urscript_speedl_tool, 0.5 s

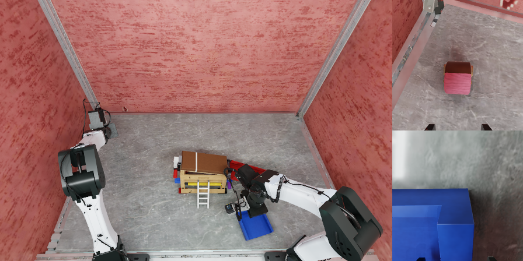R 227 857 292, 0 100 -1, -27 1 96, 48. L -425 796 647, -24 70 67, 94 0 34, 34. Camera 885, 1 77 64, 100 -1 0

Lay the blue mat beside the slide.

speedl(in_tool([0.000, 0.000, 0.000, 0.00, -0.01, -0.02]), a=5) # right
rq_move(243) # right
speedl(in_tool([0.000, 0.000, 0.000, 0.00, 0.00, 0.00]), a=5) # left
rq_move(160) # left
